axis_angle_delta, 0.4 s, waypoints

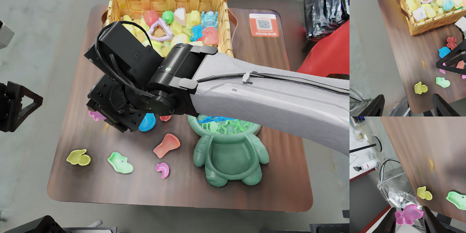R 252 227 125, 13 65 -75, -40 -66 -64, 38. L 239 337 222, 51 -20 -84, -36 -93 1, 68. Camera 39 81 573, 41 0 -91, -1 -100 0

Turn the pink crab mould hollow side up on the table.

right position: -0.5 -1.7 -8.9; rotation: -0.97 0.04 -0.23 22.5; gripper: 3.4
left position: -2.6 3.7 -1.3; rotation: 0.29 0.89 0.36 15.3; gripper: 6.9
